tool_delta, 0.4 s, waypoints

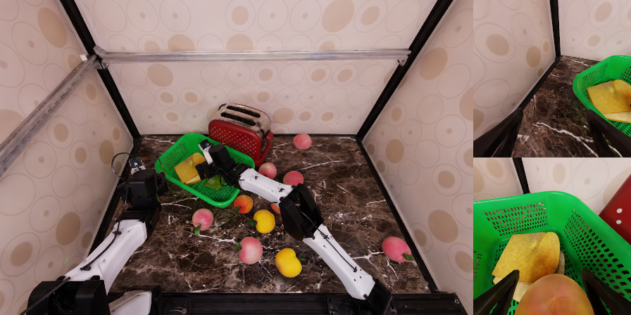R -132 732 579, -55 52 65, 77 1 64, 90. L -329 623 412, -49 42 77, 87 14 48, 91. Camera 800, 0 77 64, 100 0 0

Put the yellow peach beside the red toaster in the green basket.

R516510450501501500501 L479527469489495509500
